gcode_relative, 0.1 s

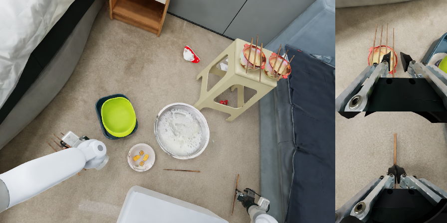R 342 -394 38, 48 -4 -88, -6 -100 2, 6. L 276 566 146, 15 47 -87, 96 -28 1, 27. Camera 194 302 1025, 43 -11 -90, 29 -92 26

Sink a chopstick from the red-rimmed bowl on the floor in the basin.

T1 G91 G1 X7.2 Y12.2 Z23.5 A-0.1 B0.1 C0.5 S2.0
T2 G91 G1 X2.6 Y6.8 Z-12.1 A0.0 B0.0 C0.0 S26.4
